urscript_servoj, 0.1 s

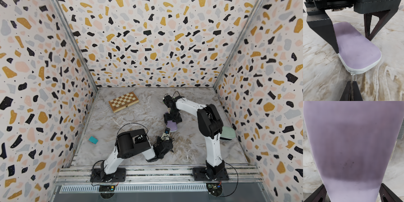R joints 30 122 91 -62 -2 25, 336 -106 40, -6 0 -100, 9 -100 0, 78. L joints -71 122 42 50 -43 -22, 251 -68 27, 86 -37 -35, -38 -92 4, 3. Camera -145 62 870, 64 -2 -77, -1 -100 1
servoj([0.5205, 2.1315, 1.5962, -1.0907, -0.0265, 0.4429]) # right
rq_move(43) # right
servoj([-1.2441, 2.1226, 0.7286, 0.8784, -0.7568, -0.3877]) # left
rq_move(248) # left

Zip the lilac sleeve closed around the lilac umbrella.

servoj([0.4994, 2.1345, 1.5804, -1.1105, 0.0534, 0.1115]) # right
rq_move(153) # right
servoj([-1.2107, 2.0866, 0.6818, 0.8748, -0.7384, -0.3578]) # left
rq_move(255) # left
